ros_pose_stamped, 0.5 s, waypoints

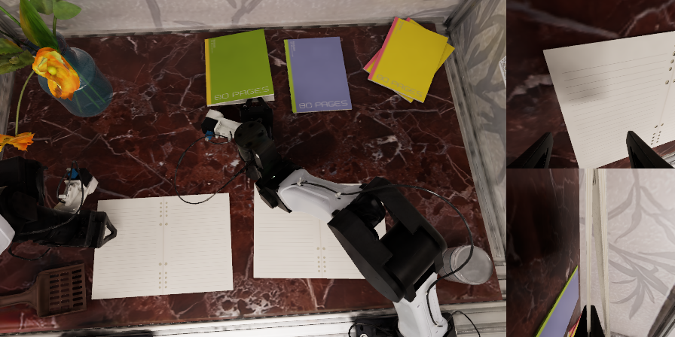R 510 -30 87, 97 -1 -23, 23 3 97, 2. L 238 315 48, -3 -25 -97, -9 -96 25, 71. Camera 154 8 758, 27 -3 -96, -6 -100 2
right_pose: {position: {x: 0.5096, y: -0.0296, z: 0.0870}, orientation: {x: 0.548, y: 0.559, z: 0.431, w: 0.448}}
right_gripper: {position: 0.0020}
left_pose: {position: {x: 0.2379, y: 0.3152, z: 0.0483}, orientation: {x: 0.991, y: -0.046, z: -0.009, w: 0.126}}
left_gripper: {position: 0.0709}

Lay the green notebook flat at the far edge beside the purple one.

right_pose: {position: {x: 0.5121, y: -0.0304, z: 0.0806}, orientation: {x: 0.553, y: 0.562, z: 0.429, w: 0.440}}
right_gripper: {position: 0.0000}
left_pose: {position: {x: 0.2324, y: 0.3135, z: 0.0475}, orientation: {x: 0.990, y: -0.053, z: -0.012, w: 0.134}}
left_gripper: {position: 0.0722}
